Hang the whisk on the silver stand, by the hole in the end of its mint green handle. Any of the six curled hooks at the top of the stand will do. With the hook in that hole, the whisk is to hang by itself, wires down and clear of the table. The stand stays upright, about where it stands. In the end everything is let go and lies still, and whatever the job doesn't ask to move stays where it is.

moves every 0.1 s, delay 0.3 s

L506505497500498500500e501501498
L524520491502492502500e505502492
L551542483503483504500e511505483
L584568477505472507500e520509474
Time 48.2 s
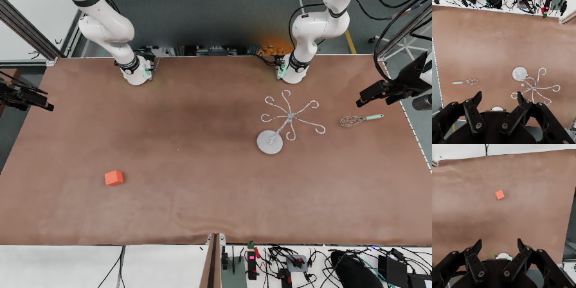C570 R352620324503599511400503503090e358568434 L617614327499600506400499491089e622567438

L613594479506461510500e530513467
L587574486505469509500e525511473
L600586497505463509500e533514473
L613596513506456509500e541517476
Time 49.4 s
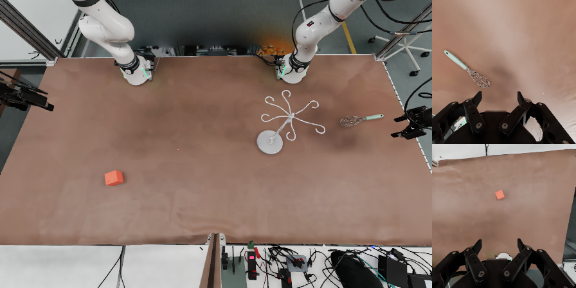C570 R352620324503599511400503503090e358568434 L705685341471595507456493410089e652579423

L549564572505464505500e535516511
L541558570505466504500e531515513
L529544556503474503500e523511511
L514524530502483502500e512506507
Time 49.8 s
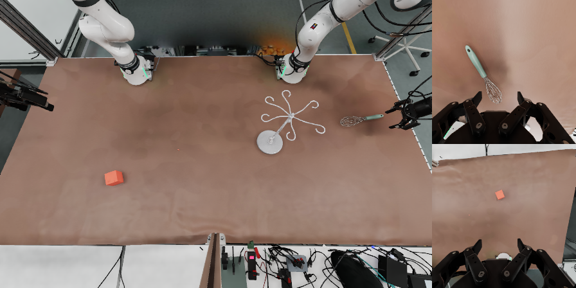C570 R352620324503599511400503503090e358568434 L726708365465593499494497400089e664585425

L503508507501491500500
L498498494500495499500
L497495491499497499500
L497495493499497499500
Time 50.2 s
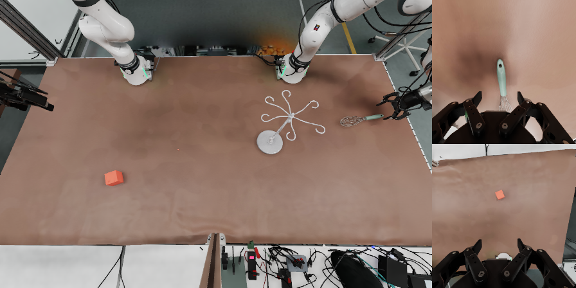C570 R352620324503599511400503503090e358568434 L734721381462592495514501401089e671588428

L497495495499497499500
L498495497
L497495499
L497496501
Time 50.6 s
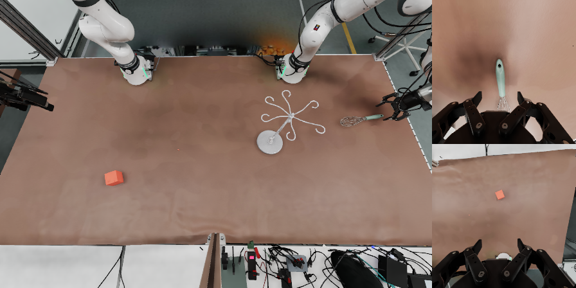C570 R352620324503599511400503503090e358568434 L733721379463593494516500401089e671589428

L497497503
L498499503
L499500502
hold
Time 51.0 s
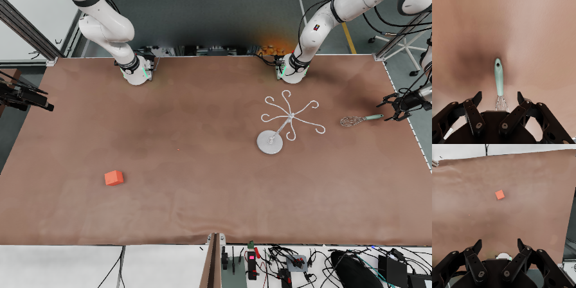C570 R352620324503599511400503503090e358568434 L733720378463593493517500401089e671588428

hold
hold
hold
hold
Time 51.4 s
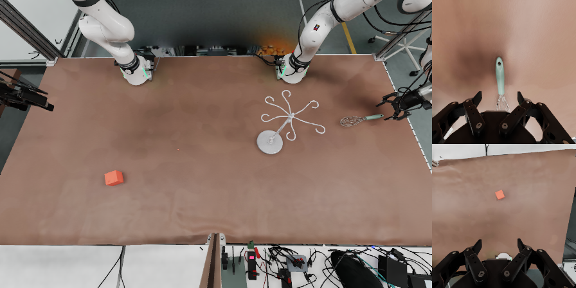C570 R352620324503599511400503503090e358568434 L732719379463593493517500402089e670587428

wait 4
L496510500500499501466
L492518499500498501466
L491521500500498500467
L490524500501498500476
L491523499501498500491
L492521498500499501492
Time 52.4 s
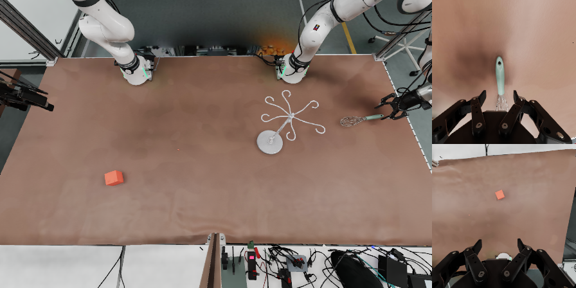C570 R352620324503599511400503503090e358568434 L731721379463593492519499402056e670587428

L494518498
L495516498500499501500
L496514498
L496513497
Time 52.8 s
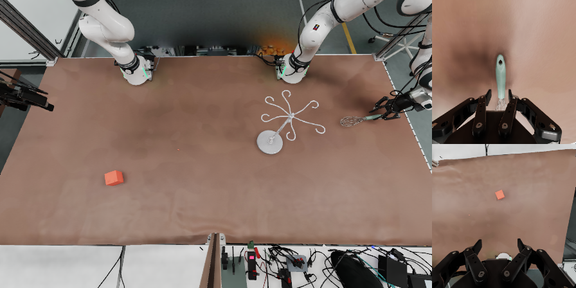C570 R352620324503599511400503503090e358568434 L729727379463593492520500402047e670588427

L496513497
L496513496
L496511496
L497509496
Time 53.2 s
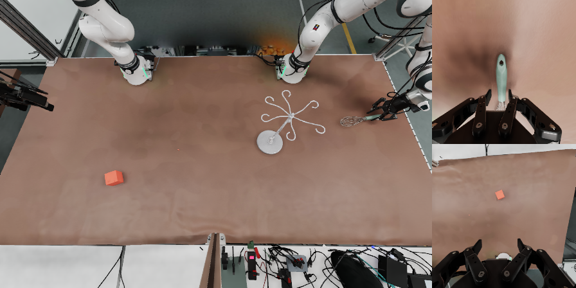C570 R352620324503599511400503503090e358568434 L728729379463593492521500402047e671589426

L498507497
L498506497
L498505497
L499505497
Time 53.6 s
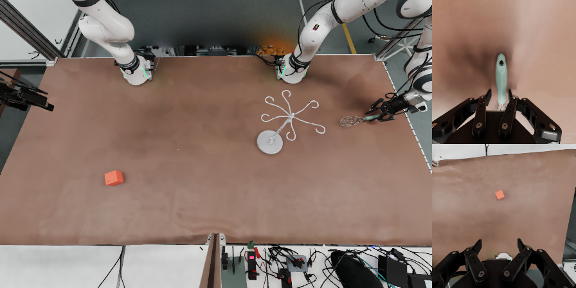C570 R352620324503599511400503503090e358568434 L727731379463593492521500402047e671590426

L499504498
L501502499
hold
L502499500
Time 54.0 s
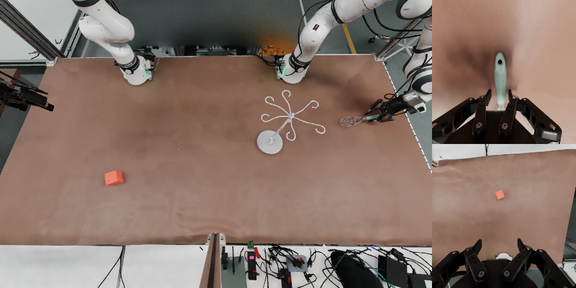C570 R352620324503599511400503503090e358568434 L726732379463593492521500402047e672590425

L502498500
L502498499
L501498499
hold
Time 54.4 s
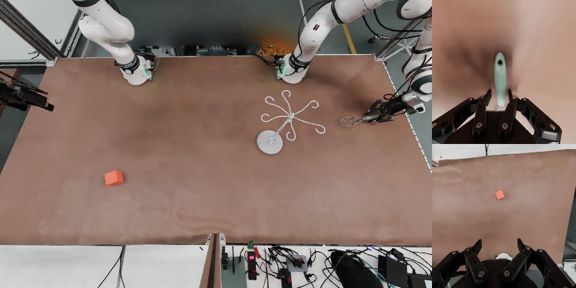C570 R352620324503599511400503503090e358568434 L726732379463592492521500402047e672590426

hold
hold
hold
hold
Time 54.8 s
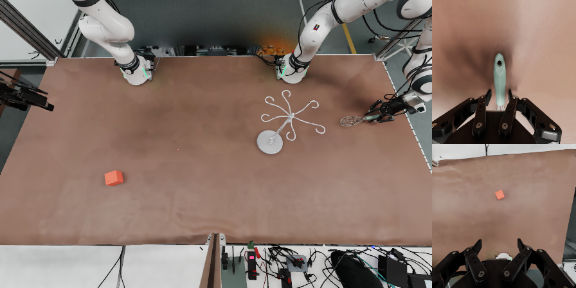C570 R352620324503599511400503503090e358568434 L727732378463593492521500402047e672590426

L499500501500500500460
L499500501500500500460
L499500501500500500460
L499500501500500500470
L499500501500500500483
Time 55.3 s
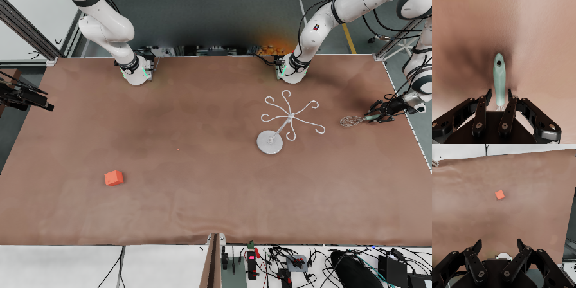C570 R352620324503599511400503503090e358568434 L727732378463593492521500402030e672590426

L499500501500500500483
L499500501500500500483
hold
hold
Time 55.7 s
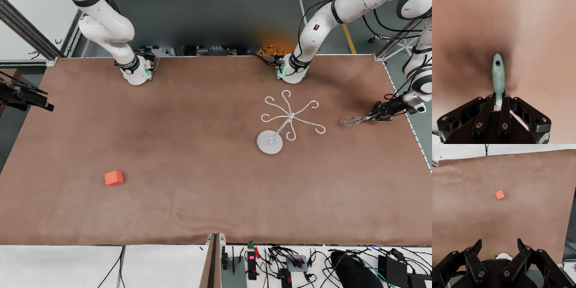C570 R352620324503599511400503503090e358568434 L727732378463593492521500402017e672590426

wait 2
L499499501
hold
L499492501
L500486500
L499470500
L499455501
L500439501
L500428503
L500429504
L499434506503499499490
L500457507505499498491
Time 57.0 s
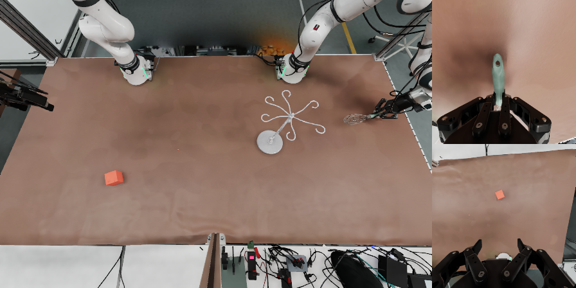C570 R352620324503599511400503503090e358568434 L727720377462592490520497402017e668585429

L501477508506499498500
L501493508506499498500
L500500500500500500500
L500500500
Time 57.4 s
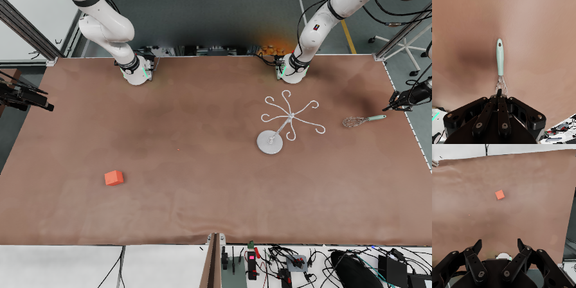C570 R352620324503599511400503503090e358568434 L727703376462592487520495402000e662579433

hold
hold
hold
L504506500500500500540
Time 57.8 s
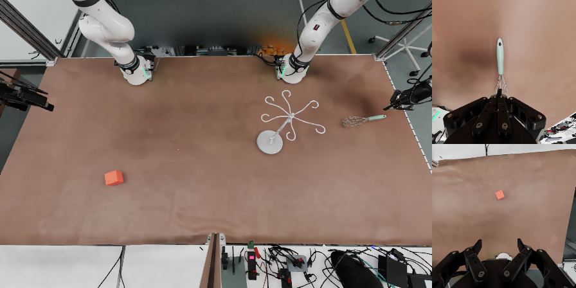C570 R352620324503599511400503503090e358568434 L726703377462592488520495402000e662579434

L506513500501500499540
L510525501502499499540
L514535502503499499540
L518543502503499499531
L520545502503500498518
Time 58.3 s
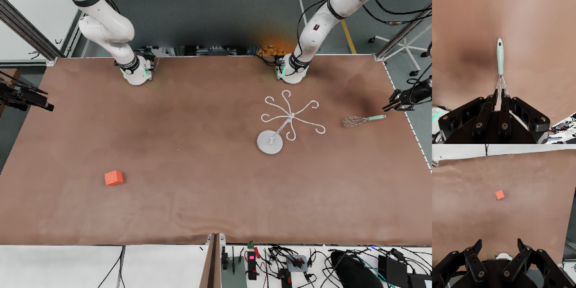C570 R352620324503599511400503503090e358568434 L726704377462592488520495402027e663580433

L521545501503500498500
L520541499503500498500
L517532498503500499500
L513526498502500499489
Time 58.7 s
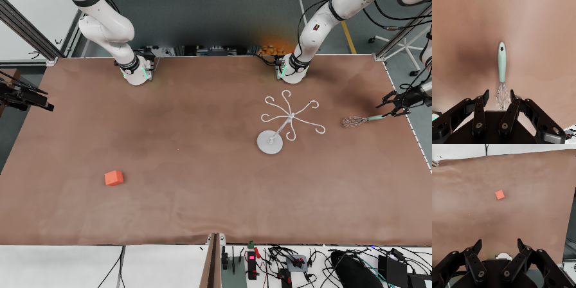C570 R352620324503599511400503503090e358568434 L729716378462592490521498402058e667584430

L510522497501501498489
L508519497501501498489
L506517497
L505515496
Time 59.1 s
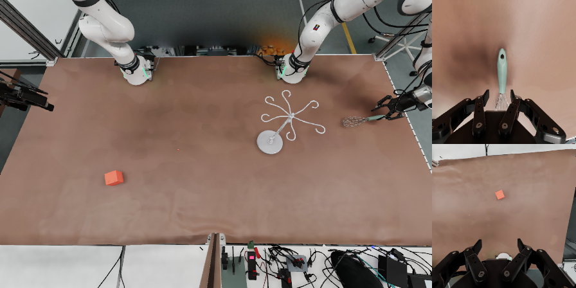C570 R352620324503599511400503503090e358568434 L730724379462592491521499402048e671589427

L505514495
L504514494
L503514494
L502514494
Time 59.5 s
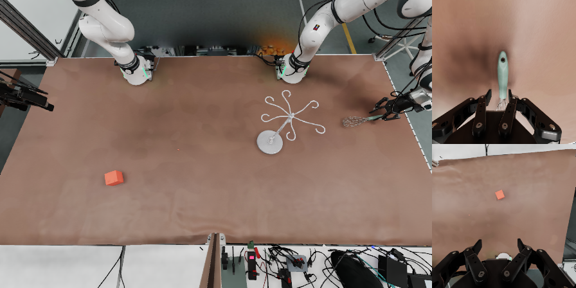C570 R352620324503599511400503503090e358568434 L730728379462592492521500402047e672590426

L503511494
L503508494
L504506495
L504505495
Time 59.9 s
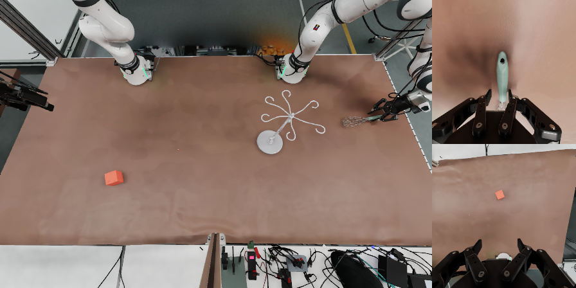C570 R352620324503599511400503503090e358568434 L730730379462592492520500402047e673591426

L504505495
L504505495
L504504495
L503503496
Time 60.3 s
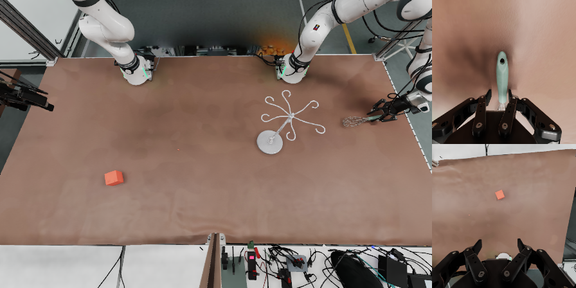C570 R352620324503599511400503503090e358568434 L730731379462592492520500402047e673592426

L503502497
L502501498
hold
hold
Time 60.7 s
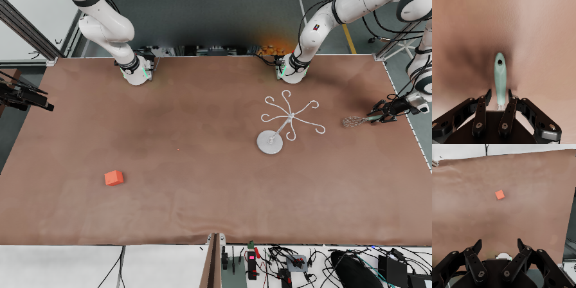C570 R352620324503599511400503503090e358568434 L730732378463593492520500402047e674592425

hold
hold
hold
L499499501500499500460
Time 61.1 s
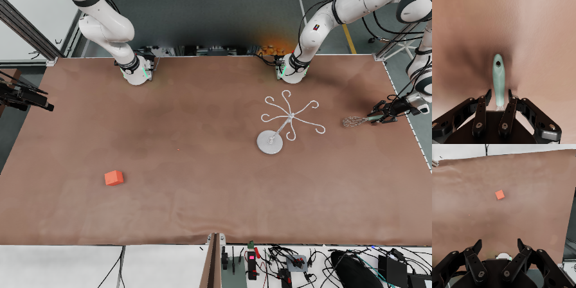C570 R352620324503599511400503503090e358568434 L731732377463593492520500402047e674593425

L499499501500499500460
L499499501500499500460
L499499501500500500470
L499499502500500500483
L499499502500500500483
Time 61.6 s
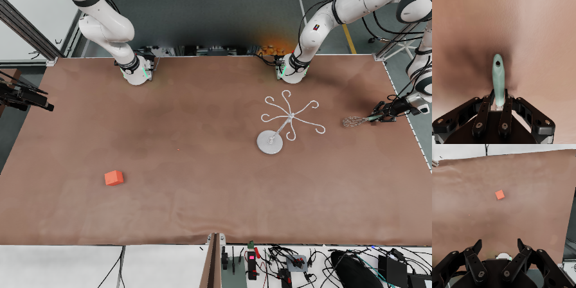C570 R352620324503599511400503503090e358568434 L731732377463593492520499402017e674593425

L499499502500500500483
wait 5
L499499502
L499492501
L499485501
L499470501
L498456501
L497440503
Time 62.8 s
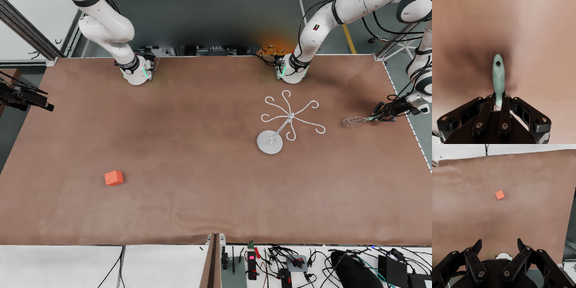C570 R352620324503599511400503503090e358568434 L731732377464593492520499402017e673592425

L496430504
L496431506
L496436507504499500490
L496458509505500500490
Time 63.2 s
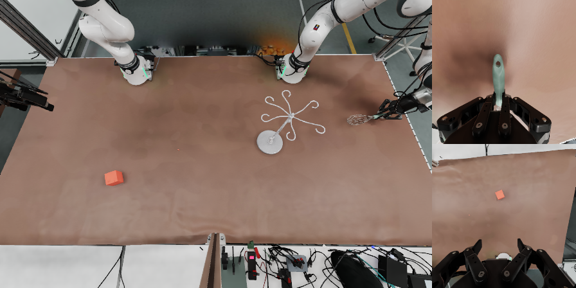C570 R352620324503599511400503503090e358568434 L732719376463592490520497402017e670587428

L496477509505500500490
L498493508505500499490
L498500508505500500490
L499501508505500499490
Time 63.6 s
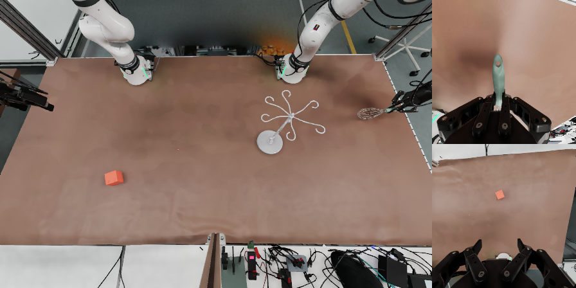C570 R352620324503599511400503503090e358568434 L731703375463592488520495402017e665581432

L501499507505500499490
L501498505504500499490
L501497502503500499490
L500497500
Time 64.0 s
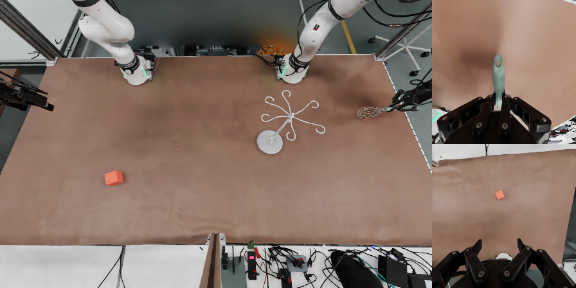C570 R352620324503599511400503503090e358568434 L731704377463592490521497402017e664581432

L500497499
L501497500
L501498500
hold
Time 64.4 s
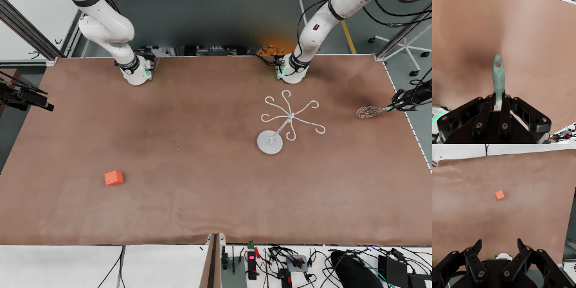C570 R352620324503599511400503503090e358568434 L730704378464593492521500402017e664581432

hold
hold
hold
L500501499e501501499
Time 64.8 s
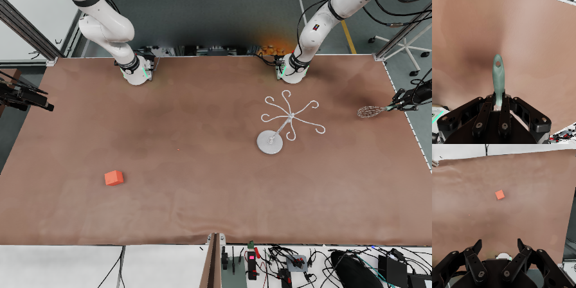C570 R352620324503599511400503503090e358568434 L730703378464593492521500402017e663580432

L498500497499502501490e501501499
L494500495498505501490e501501499
L491500492496508502490e500501498
L487500488494512502490e500501498
L482500485492516503490e500501498
L478499481490518504490e499501498
L474498478488521505490e499500498
L471497475486523505490e498500498
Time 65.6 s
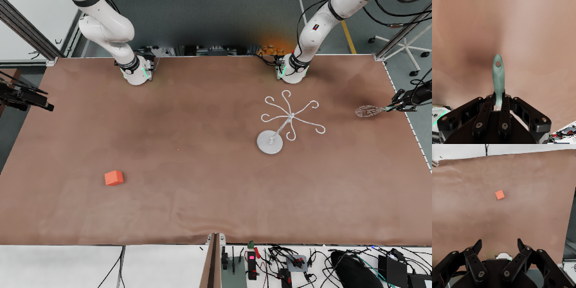C570 R352620324503599511400503503090e358568434 L727703376462592494513498401017e663580431

L468496471484524506490e498500497
L464494469481526507490e497500497
L460493467480527508490e497499497
L457492467478529508490e496499498
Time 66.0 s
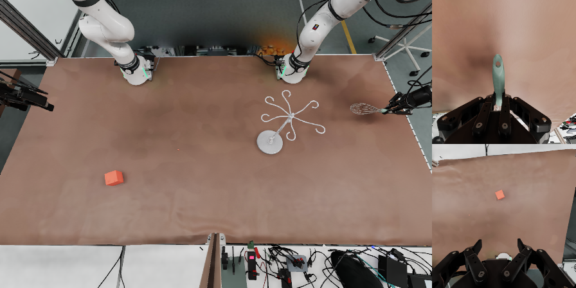C570 R352620324503599511400503503090e358568434 L720702371457590495491490401017e662580430

L454490467477530509490e496499498
L452489467476531509490e495498498
L450488468474532509490e495498498
L448486468473533510490e494498498
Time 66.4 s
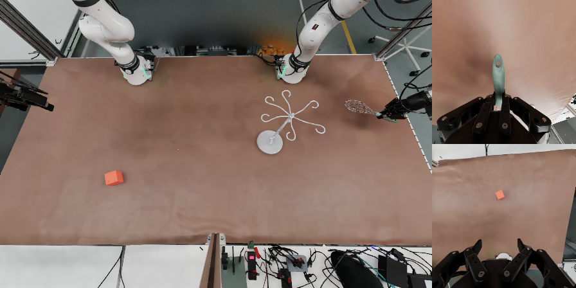C570 R352620324503599511400503503090e358568434 L709701363449586495464473411017e661580429

L445485469472533510490e494497498
L444484470471533511490e493497498
L442483471469533511490e493497498
L441482473468533511490e492497499
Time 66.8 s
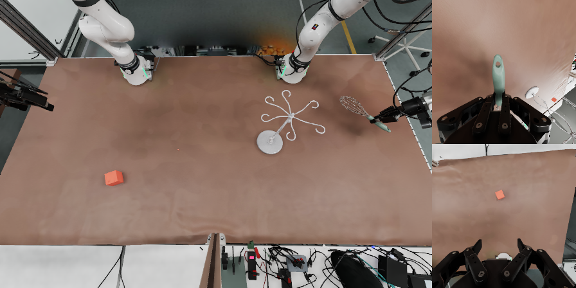C570 R352620324503599511400503503090e358568434 L694698355440580496440452436017e659580427

L441480474467533512490e492496499
L440479477467532512490e492496500
L439479479466531513490e491496500
L439478481466530513490e491496500
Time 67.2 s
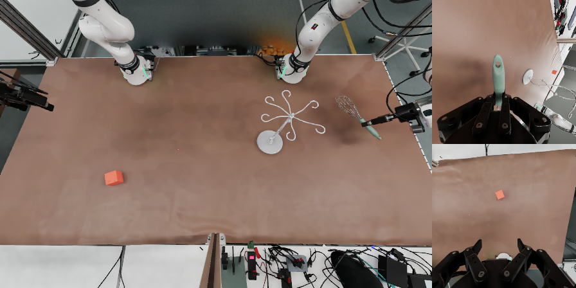C570 R352620324503599511400503503090e358568434 L678693348431573499430433476017e658580426

L439478483465529514490e491495500
L440477485465529514490e491495501
L441476487465527514490e491495501
L442476488465526515490e491495501
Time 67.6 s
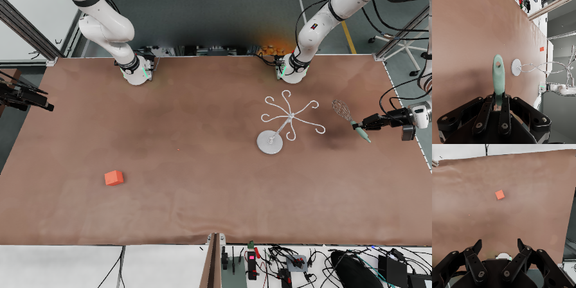C570 R352620324503599511400503503090e358568434 L661688342424564504437425521017e656580424

L443475490465524515490e491495502
L445475492466523515490e491495502
L447476493467522515490e491495502
L450476494467520515490e491495502
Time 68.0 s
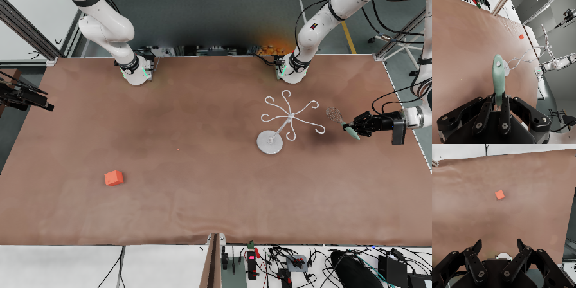C570 R352620324503599511400503503090e358568434 L645682339418556509460430560017e653580423

L452476495468518516490e491495502
L454476496469517516490e492495503
L457477497471515515490e492495503
L459478497473513515490e493495504
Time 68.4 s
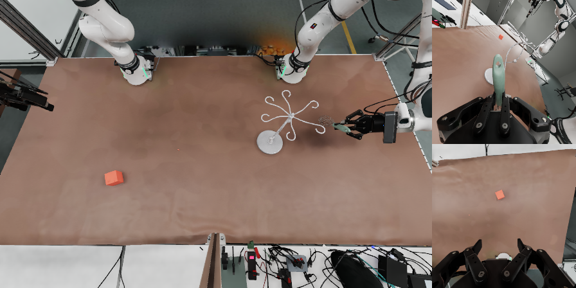C570 R352620324503599511400503503090e358568434 L630675338414548516486448584017e651579422

L462479498474512514490e493495504
L465480499476510514490e493495504
L469481499478508513490e493495504
L472482498480506512490e494495505
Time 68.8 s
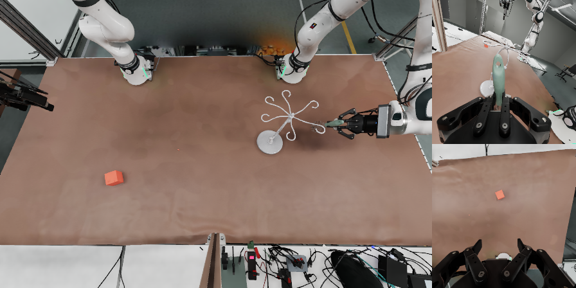C570 R352620324503599511400503503090e358568434 L619670339411541521509469595017e650579421

L476484498482505511490e494495505
L479486498484503510490e495495505
L483488497487502508490e496496505
L486490496490500507490e496496505
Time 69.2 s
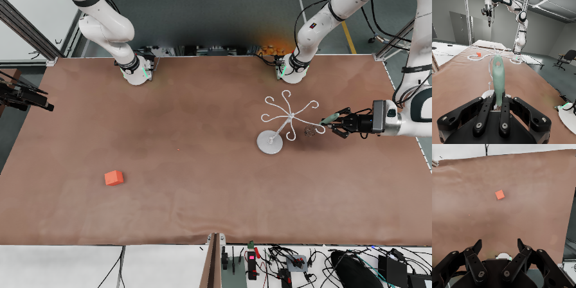C570 R352620324503599511400503503090e358568434 L612666340410537525522487597017e649579421

L490492496492498506490e497496505
L492493495493497505490
L493493495494497504490
L493493495495496504490
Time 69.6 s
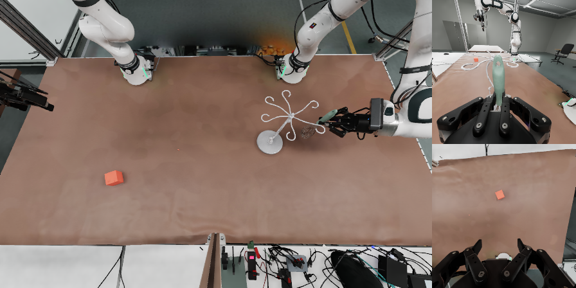C570 R352620324503599511400503503090e358568434 L609665340410535527527494596017e648579421

L494493495495496504490
L495495497496497503490
L498498498497497502490
L500501498498498500490
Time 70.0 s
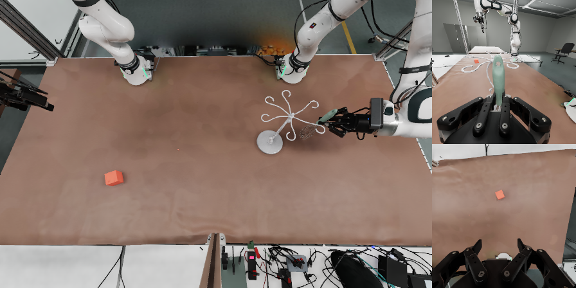C570 R352620324503599511400503503090e358568434 L608663339409533525526497597017e648578421

L501502498
L501501498
hold
hold
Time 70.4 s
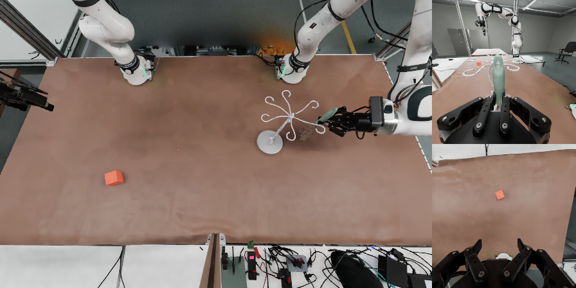C570 R352620324503599511400503503090e358568434 L608663339408533523524500597017e647577422

hold
hold
hold
hold
